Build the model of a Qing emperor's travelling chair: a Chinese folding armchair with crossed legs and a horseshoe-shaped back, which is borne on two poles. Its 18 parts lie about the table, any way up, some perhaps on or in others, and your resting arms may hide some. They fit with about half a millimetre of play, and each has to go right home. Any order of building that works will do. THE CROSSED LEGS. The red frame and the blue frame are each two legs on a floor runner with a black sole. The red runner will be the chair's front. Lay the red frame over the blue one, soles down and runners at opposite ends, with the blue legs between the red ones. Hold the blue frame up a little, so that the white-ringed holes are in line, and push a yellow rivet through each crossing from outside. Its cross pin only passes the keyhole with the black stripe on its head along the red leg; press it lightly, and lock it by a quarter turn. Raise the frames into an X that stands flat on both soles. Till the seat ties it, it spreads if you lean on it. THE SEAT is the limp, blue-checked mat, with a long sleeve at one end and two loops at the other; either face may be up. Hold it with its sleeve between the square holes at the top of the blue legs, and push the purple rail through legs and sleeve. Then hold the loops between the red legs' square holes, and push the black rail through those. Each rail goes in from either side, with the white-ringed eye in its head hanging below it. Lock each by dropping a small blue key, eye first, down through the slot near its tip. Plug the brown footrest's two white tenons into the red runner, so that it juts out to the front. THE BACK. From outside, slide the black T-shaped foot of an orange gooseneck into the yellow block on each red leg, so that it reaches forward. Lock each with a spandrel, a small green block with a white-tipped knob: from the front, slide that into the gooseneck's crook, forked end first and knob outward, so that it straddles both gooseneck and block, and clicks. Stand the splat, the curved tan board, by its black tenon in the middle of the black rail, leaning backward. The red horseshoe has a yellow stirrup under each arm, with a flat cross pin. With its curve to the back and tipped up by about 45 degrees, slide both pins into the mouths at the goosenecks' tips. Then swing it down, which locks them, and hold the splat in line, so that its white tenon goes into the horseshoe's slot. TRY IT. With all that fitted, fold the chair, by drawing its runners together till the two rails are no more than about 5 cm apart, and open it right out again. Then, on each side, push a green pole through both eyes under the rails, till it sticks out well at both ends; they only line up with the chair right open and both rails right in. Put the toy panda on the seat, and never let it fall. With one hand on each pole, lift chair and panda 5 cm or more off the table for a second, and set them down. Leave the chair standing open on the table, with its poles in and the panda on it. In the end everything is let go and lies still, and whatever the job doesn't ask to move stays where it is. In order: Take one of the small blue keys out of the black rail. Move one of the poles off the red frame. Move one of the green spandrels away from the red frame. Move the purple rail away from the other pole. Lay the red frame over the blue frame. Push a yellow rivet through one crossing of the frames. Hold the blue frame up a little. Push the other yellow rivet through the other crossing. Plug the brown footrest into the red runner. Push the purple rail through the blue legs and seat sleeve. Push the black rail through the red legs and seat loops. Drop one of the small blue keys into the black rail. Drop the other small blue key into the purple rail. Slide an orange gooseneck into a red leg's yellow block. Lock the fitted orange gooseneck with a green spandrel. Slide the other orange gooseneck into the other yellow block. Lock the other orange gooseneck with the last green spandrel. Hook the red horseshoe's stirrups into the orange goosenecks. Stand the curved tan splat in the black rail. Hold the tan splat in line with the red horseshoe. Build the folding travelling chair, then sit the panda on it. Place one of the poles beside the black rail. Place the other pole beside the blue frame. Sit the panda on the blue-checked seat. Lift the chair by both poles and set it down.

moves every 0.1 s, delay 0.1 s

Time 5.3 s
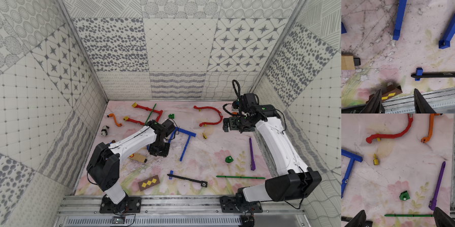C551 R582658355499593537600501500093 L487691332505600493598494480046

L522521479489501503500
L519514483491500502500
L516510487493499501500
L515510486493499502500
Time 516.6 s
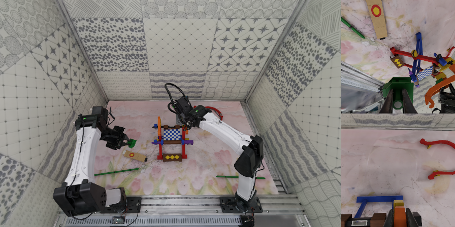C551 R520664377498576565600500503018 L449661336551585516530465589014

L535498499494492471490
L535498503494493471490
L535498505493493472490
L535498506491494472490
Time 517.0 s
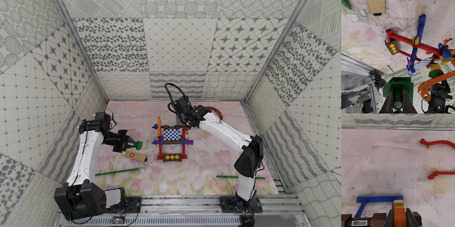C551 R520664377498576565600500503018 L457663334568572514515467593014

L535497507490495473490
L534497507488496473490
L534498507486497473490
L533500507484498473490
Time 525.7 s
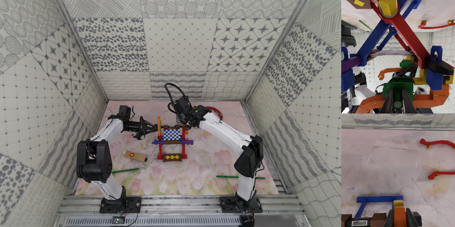C551 R520664377498576565600500503018 L481667360597526505495501600014

L499499502499503499490
L499499502498502499490
L499499504
L500500506
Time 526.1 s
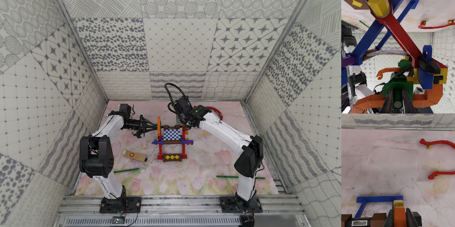C551 R520664377498576565600500503018 L480667363597526502497501600014

L500500508
L500500509
L500500506
L500501506
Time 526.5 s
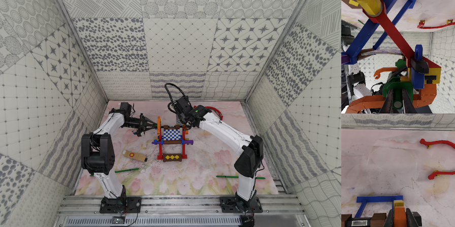C551 R520664377498576565600500503018 L480666365597526502498501600014

L500500506
L500500506
L500500507
L500500507
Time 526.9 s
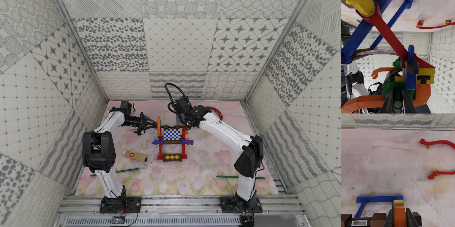C551 R520664377498576565600500503018 L480666367597526502498502600014

L500500507
L500500505
L500500503
L500500502
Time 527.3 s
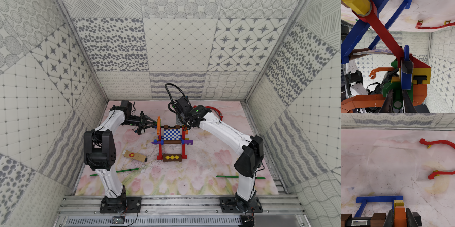C551 R520664377498576565600500503018 L480666369597526501498503600014

L500500502
L500500502
L500500502
L500500502
L500500502
L500500502
L500500502
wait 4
R500500500500500501516 L500500501501500500518
R500500500500500501516 L500500501501500500518
R500500500500500501514 L500500501501500500515
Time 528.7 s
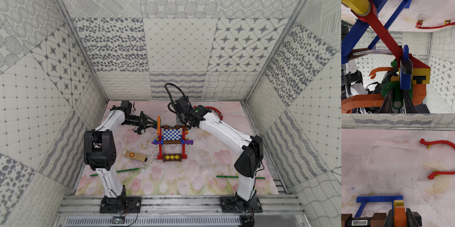C551 R520664377497576565600501503025 L480666370597525502498501600023

R502501499 L500500497
R504502498 L500501496497500500500
R504502498 L500501495497500500500
R504493491 L489498495497500500500
R504484484 L478495495497501500500
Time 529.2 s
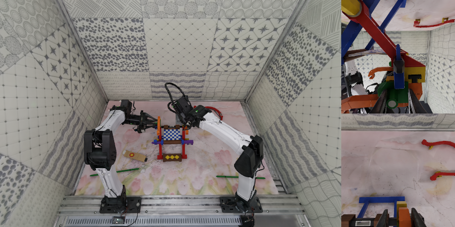C551 R519664378496576565600502504032 L480666370597525502498499600031

R504476478 L469492496
R504468476 L468492493
R519475490500507500500 L475502483498504505506
R534486505498513500500 L483512476498507510506
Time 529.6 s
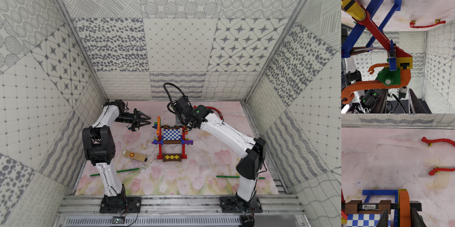C551 R518658372495577564600503505032 L470664373597525504496498600032

R540497513496515499500 L490519474498508514500
R546502519495518499505 L490525475499509518506
R545505520495518500505 L486529475499508520506
R538508517495516500500 L486528475499508519500
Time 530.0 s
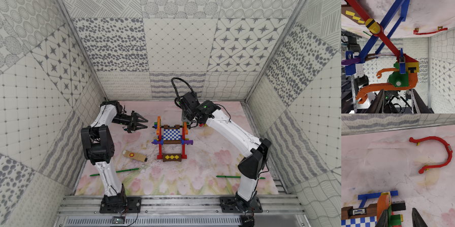C551 R527655374501578563600505493034 L466667369594533500501497600039

R538513518494516500500 L485526474500508520506
R537516519493516501500 L484523475502508522506
R534517518493515501500 L484520476503507521500
R535521518493515501500 L483522478504507521506
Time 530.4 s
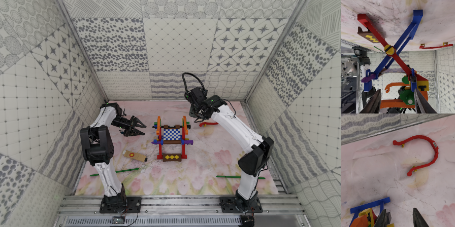C551 R541656380510580559596507474037 L462677363587550493508498600047

R535525517493515501500 L482524479504507522506
R534526517493514501500 L482525480503507521500
R534532517493514501500 L481524481504507522506
R532537517493514502500 L481524481504507522506
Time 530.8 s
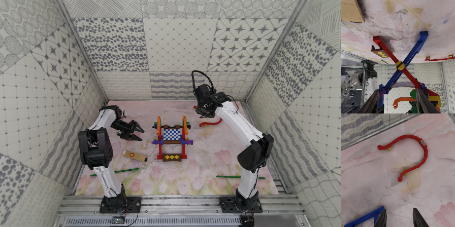C551 R552660386517582554591508459037 L458683358577563490514498599054

R530540516493513502500 L481523481504507522500
R529544516493513502500 L481524481505507522506
R527546516494513501500 L481525482505507523506
R525546515495512501500 L481524482505507523500
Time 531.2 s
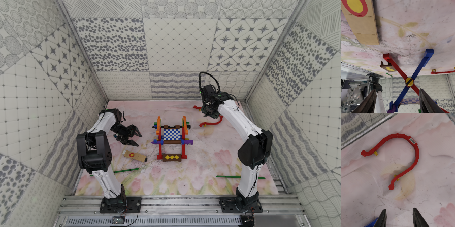C551 R562668390522585547584508446037 L453690353565575489519498598062

R526547516495512502500 L482523484505507523500
R527547517496512502500 L481524484505506523500
R527546517496512502500 L481523485505506523500
R527547515496512502500 L480523485505505523500
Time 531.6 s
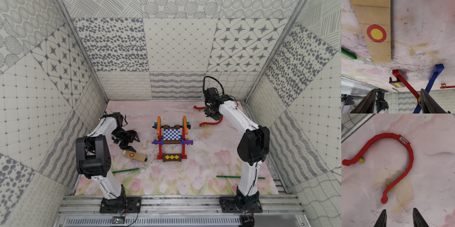C551 R569678393525587543578509438037 L450696349552585489524498597064

R527546514495512502500 L479523487505505523500
R526544513495511502500 L479521488505504523500
R520536510496509501500 L483515492504503519500
R516531507496507501500 L487508497503502514500
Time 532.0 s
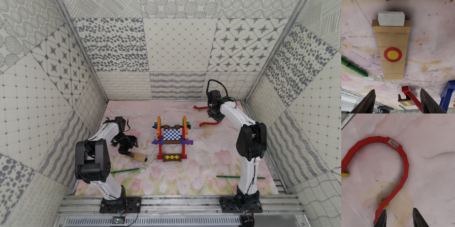C551 R577689398527589537569509428037 L446703344537592489529500596064

R514528506497506501500 L490503499503501510500
R515528505496506500500 L492501499502501507500
R516529504495506500500 L494501497501501506500
R515528502495505500500 L495500496501501506500
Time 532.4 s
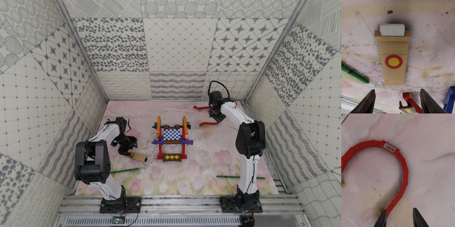C551 R581695400528589536564510424037 L444705344530595491530500595064

R512524502496504500500 L495500496501501506500
R510520502496504500500 L496500496501500505500
R510521501496504500500 L497500498500500503500
R511523501495504500500 L498500499
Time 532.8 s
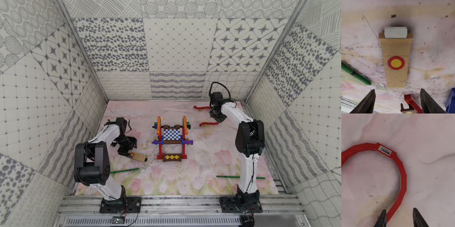C551 R583697401529589534562510422037 L444705343527596492530500595064

R511520502496504500500
R509517501496503499500
R507513501497502499500
R506511501497501499500
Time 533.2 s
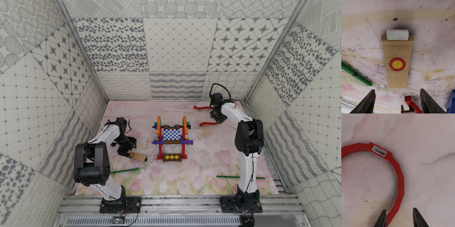C551 R584701401529590532559509420037 L443705343525596492530500595064

R506510501
R506510501497501499500
R505509500
R504506499
